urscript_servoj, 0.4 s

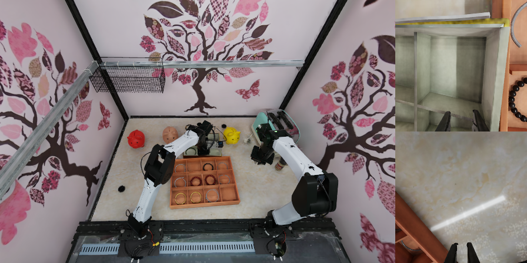R joints 6 89 74 -70 0 33, 285 -276 133, 8 1 -100, -45 -89 -5, 11. L joints -36 130 111 -53 9 54, 401 -17 57, 15 -29 -94, -99 -1 -16, 23. Camera -123 47 883, 64 -1 -77, -1 -100 0
servoj([0.0966, 1.5466, 1.2971, -1.2293, -0.0080, 0.5715]) # right
rq_move(224) # right
servoj([-0.6361, 2.2768, 1.9330, -0.9196, 0.1584, 0.9373]) # left
rq_move(192) # left

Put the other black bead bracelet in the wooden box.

servoj([-0.6292, 2.2732, 2.0168, -1.0062, 0.1545, 0.9272]) # left
